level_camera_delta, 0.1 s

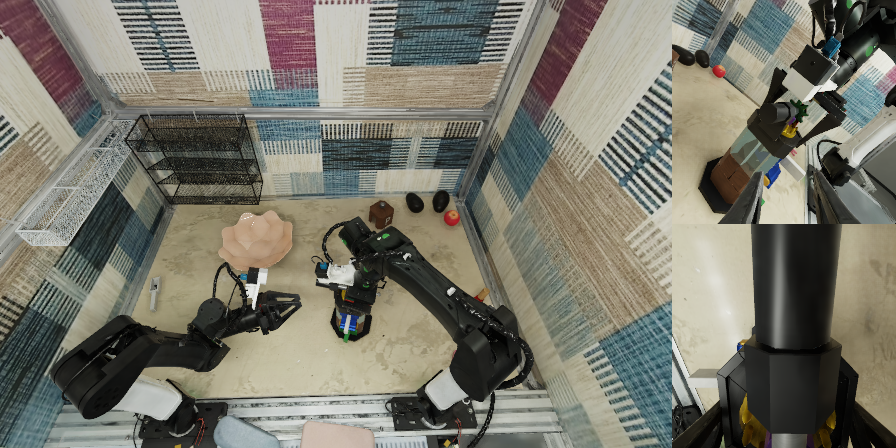R 40 724 370, -22 97 6, 22 -1 98, 84. L -108 707 343, 95 -10 29, 18 -61 -78, 35. Camera 893, -1 77 64, 100 1 0

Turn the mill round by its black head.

R502501497498500499495 L500500500500500500499
